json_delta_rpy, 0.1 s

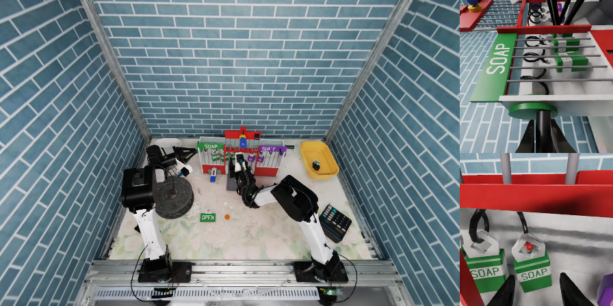R 478 20 129, 98 19 0, 19 -98 2, 47. L 487 231 172, 43 -90 0, 0 0 -100, 17. Camera -126 60 893, 64 -1 -77, 0 -100 1

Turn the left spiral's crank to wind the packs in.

{"right": {"position": {"x": -8.2, "y": -2.2, "z": 5.6}, "rotation": {"roll": -0.6, "pitch": -0.6, "yaw": 0.7}, "grip": 0.51}, "left": {"grip": 0.12}}
